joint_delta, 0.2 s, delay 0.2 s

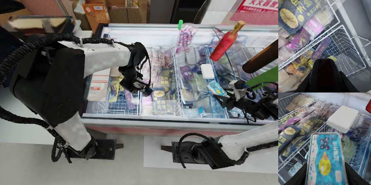R joints -56 120 54 -25 -61 -94, 292 -405 -7, 73 49 -48, 58 -81 5, 60. L joints -28 110 72 -52 4 98, 293 60 20, -4 -6 -100, -81 58 0, 43. Camera 23 10 545, 42 3 -90, 4 -100 -2

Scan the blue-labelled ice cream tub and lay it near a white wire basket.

R501500502490512498497 L503508495460512506476
